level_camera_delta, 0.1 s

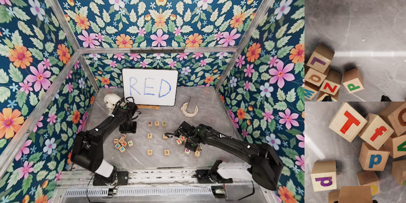R 243 793 277, 11 98 17, 46 -20 86, 29. L -151 771 347, -1 100 -2, 100 1 1, 49. Camera 875, 0 79 62, 100 0 0

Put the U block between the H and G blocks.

R466492495497534508471 L500500500500500500501
